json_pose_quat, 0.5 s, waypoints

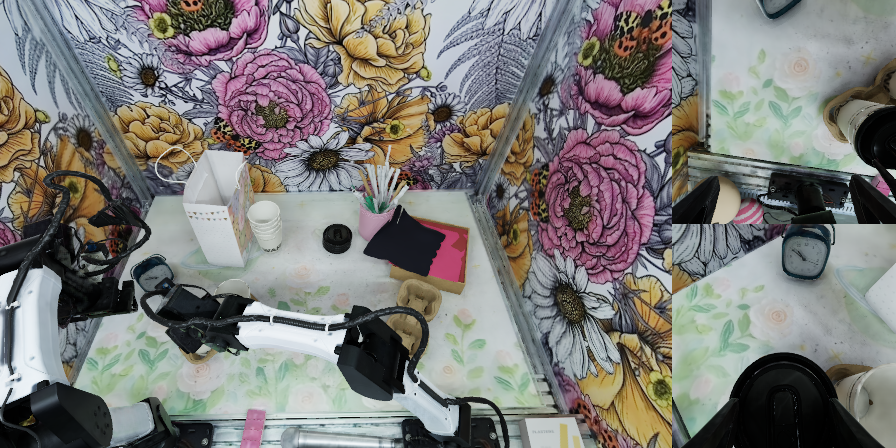R 214 256 155, 41 55 -72, 80 -60 0, 66. L 203 400 227, 16 4 -99, 17 -99 -1, 94. Camera -135 -59 896, 64 -1 -77, -2 -100 0
{"right": {"position": [0.214, 0.256, 0.155], "rotation": [0.168, -0.830, -0.414, -0.333], "gripper": 0.066}, "left": {"position": [0.203, 0.400, 0.227], "rotation": [0.012, -0.993, -0.083, -0.081], "gripper": 0.094}}

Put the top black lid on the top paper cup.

{"right": {"position": [0.215, 0.259, 0.154], "rotation": [0.168, -0.830, -0.414, -0.335], "gripper": 0.056}, "left": {"position": [0.204, 0.400, 0.227], "rotation": [0.011, -0.993, -0.082, -0.080]}}
